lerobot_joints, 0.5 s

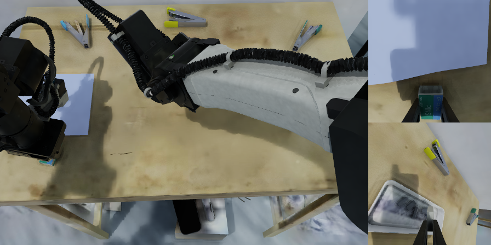R joints 47 129 97 -24 42 -13, 448 4 77, 77 -16 -62, 41 -62 67, 7. L joints -11 96 53 -45 0 0, 270 259 15, 3 0 -100, -19 -98 -1, 26. Camera 57 5 555, 45 0 -89, 0 -100 1
{"right_j1.pos": 46.9, "right_j2.pos": 128.9, "right_j3.pos": 96.8, "right_j4.pos": -24.3, "right_j5.pos": 42.1, "right_j6.pos": -13.0, "right_grip.pos": 8, "left_j1.pos": -11.1, "left_j2.pos": 95.8, "left_j3.pos": 52.8, "left_j4.pos": -45.3, "left_j5.pos": -0.5, "left_j6.pos": 0.1, "left_grip.pos": 27}

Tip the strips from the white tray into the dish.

{"right_j1.pos": 49.8, "right_j2.pos": 135.0, "right_j3.pos": 95.1, "right_j4.pos": -15.8, "right_j5.pos": 57.6, "right_j6.pos": -20.4, "right_grip.pos": 4, "left_j1.pos": -11.0, "left_j2.pos": 95.8, "left_j3.pos": 52.5, "left_j4.pos": -46.9, "left_j5.pos": -0.1, "left_j6.pos": 0.2, "left_grip.pos": 24}
